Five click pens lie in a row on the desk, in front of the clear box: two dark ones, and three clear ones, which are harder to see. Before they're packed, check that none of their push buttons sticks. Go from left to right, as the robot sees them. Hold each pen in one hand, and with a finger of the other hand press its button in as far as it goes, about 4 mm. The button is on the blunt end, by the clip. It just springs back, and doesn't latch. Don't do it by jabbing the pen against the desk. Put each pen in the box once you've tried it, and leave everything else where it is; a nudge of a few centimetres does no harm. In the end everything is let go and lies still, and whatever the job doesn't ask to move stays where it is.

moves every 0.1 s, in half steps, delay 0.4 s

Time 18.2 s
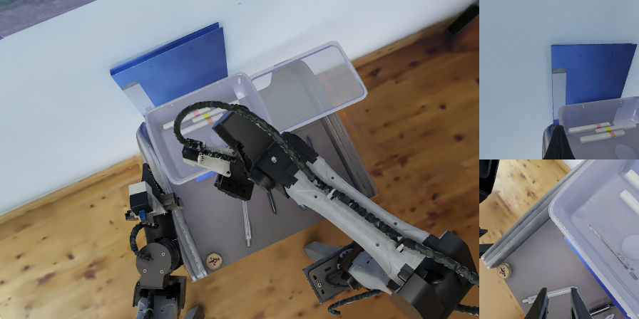C580 R492681265452587494529522593025 L456669273474501597597500526000

R544508471528616503500
R545526482528616503500
R538548503530614503505
R530562513532610505505
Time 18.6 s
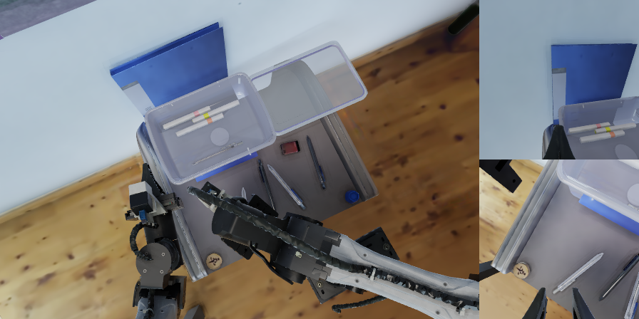C580 R498681246460590519561511579026 L456669273474501597597500526000

R517552523530592511500
R506538526529572515500
R497510528525548518500
R494494525521528517500
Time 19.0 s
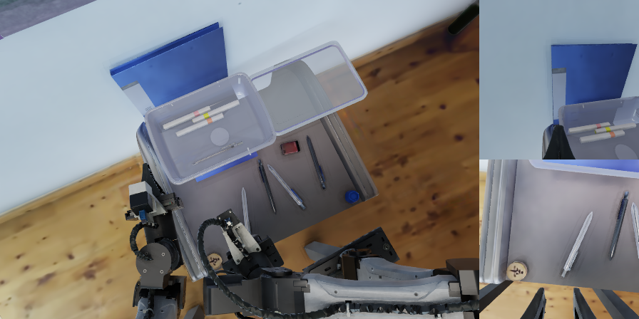C580 R504689236482590541589498545029 L456669273474501597597500526000

R491484522519516515500
R491484520518508510500
R491484520517506508500
R491484520515504508500
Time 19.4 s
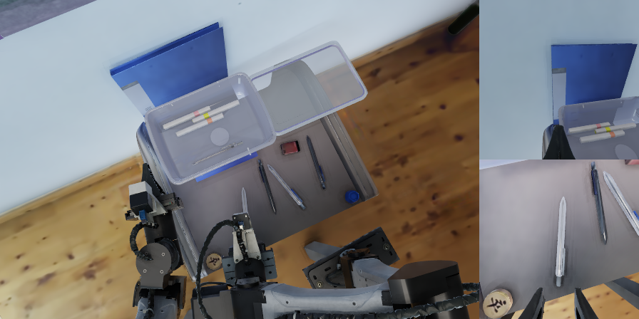C580 R507697236498586550599495514030 L456669273474501597597500526000

R492486517513502505500
R493488513511500505500
R494492509507500504500
R495494505
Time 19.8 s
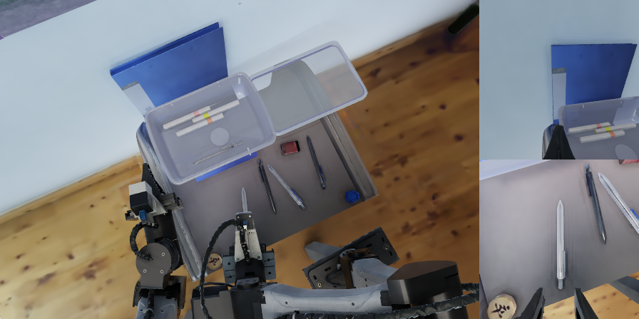C580 R506697237497585553600497509030 L456669273474501597597500526000

R496498501
R496500499
R496500499
R496500499
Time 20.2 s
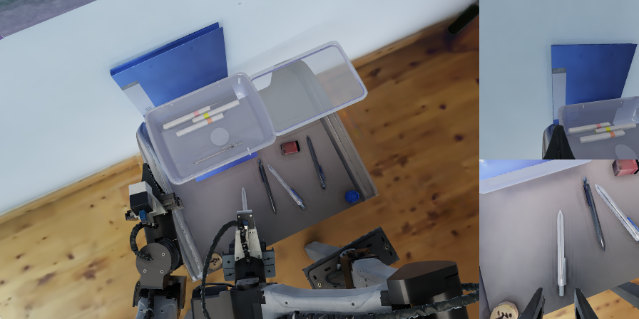C580 R506696239497582557600498508030 L456669273474501597597500526000

hold
hold
hold
hold
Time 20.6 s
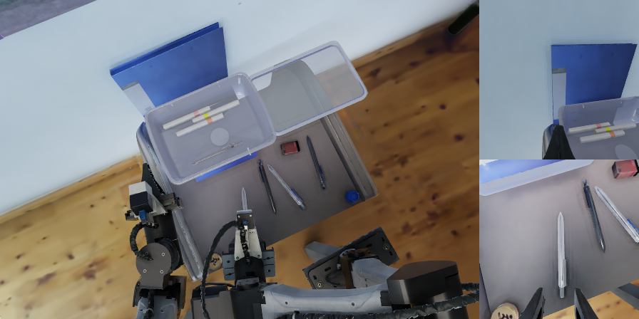C580 R506695239496582558600499508030 L456669273474501597597500526000

hold
R501510513
R502522525
R507544551
R510560570
R502566562498494500500
